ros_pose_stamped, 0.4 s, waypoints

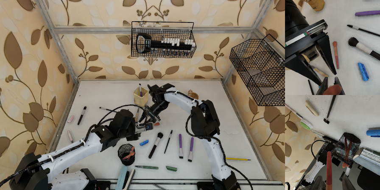R 286 58 132, -51 69 -51, -44 -72 -53, 30. L 250 61 165, 52 -57 -63, -83 -19 -52, 11. Camera -141 44 857, 66 1 -75, 1 -100 -1
right_pose: {position: {x: 0.2857, y: 0.0582, z: 0.1317}, orientation: {x: -0.862, y: 0.114, z: 0.343, w: 0.354}}
right_gripper: {position: 0.0297}
left_pose: {position: {x: 0.2497, y: 0.0606, z: 0.1645}, orientation: {x: 0.641, y: -0.637, z: 0.428, w: 0.019}}
left_gripper: {position: 0.0114}

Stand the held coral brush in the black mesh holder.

right_pose: {position: {x: 0.3257, y: 0.0275, z: 0.1239}, orientation: {x: -0.919, y: -0.185, z: 0.127, w: 0.324}}
right_gripper: {position: 0.0299}
left_pose: {position: {x: 0.2014, y: 0.0956, z: 0.1666}, orientation: {x: 0.626, y: -0.685, z: 0.359, w: 0.101}}
left_gripper: {position: 0.0000}
